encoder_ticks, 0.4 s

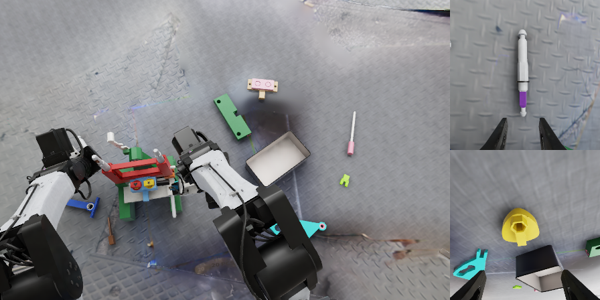R joints 14 120 75 -47 17 -68, 363 -124 92, 4 -28 -96, 99 -13 8, 82. L joints 6 137 91 -16 1 -18, 538 220 60, 47 3 -88, 36 -92 16, 36. Camera 165 -64 875, 34 -10 -93, -29 -96 0
2205,3413,2904,1515,2239,1273,82,2114,3604,3079,1870,2062,1839,36

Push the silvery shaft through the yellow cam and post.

2207,3453,2928,1504,2220,1215,82,2114,3604,3079,1870,2062,1839,37
